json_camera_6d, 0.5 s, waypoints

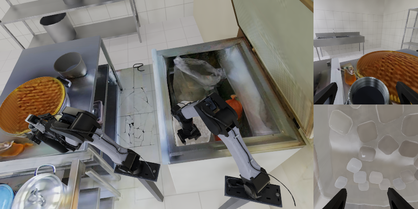R 186 202 1050, 20 68 70, 92 -37 10, 64. L -584 99 888, -94 -25 24, 34 -80 50, 92. Camera 1044, -14 -57 -81
{"right": {"position": [0.186, 0.202, 1.050], "rotation": [-0.333, -0.629, 0.702, 0.922, -0.374, 0.102], "gripper": 0.064}, "left": {"position": [-0.584, 0.099, 0.888], "rotation": [-0.066, -0.546, -0.835, 0.336, -0.800, 0.497], "gripper": 0.092}}

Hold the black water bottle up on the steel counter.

{"right": {"position": [0.189, 0.206, 1.049], "rotation": [-0.327, -0.627, 0.707, 0.924, -0.371, 0.099], "gripper": 0.065}, "left": {"position": [-0.582, 0.101, 0.891], "rotation": [-0.076, -0.551, -0.831, 0.343, -0.797, 0.497], "gripper": 0.092}}
